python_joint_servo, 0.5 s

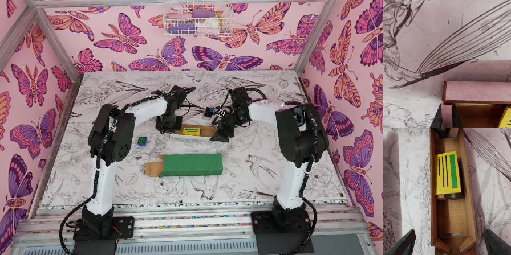R joints 16 110 67 -26 -35 -56, 361 -100 49, 11 63 -77, 98 -19 -2, 79. L joints -32 126 94 -51 -5 -24, 385 81 21, 14 0 -99, -13 -99 -2, 8. Camera -156 9 877, 54 -2 -84, -4 -100 0
right.servo_j([0.283, 1.919, 1.165, -0.460, -0.609, -0.986])
right.gripper.move(0.079)
left.servo_j([-0.556, 2.204, 1.646, -0.895, -0.084, -0.417])
left.gripper.move(0.008)

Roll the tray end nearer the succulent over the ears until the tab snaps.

right.servo_j([0.306, 1.818, 1.205, -0.509, -0.643, -0.681])
right.gripper.move(0.080)
left.servo_j([-0.557, 2.215, 1.654, -0.885, -0.094, -0.401])
left.gripper.move(0.002)
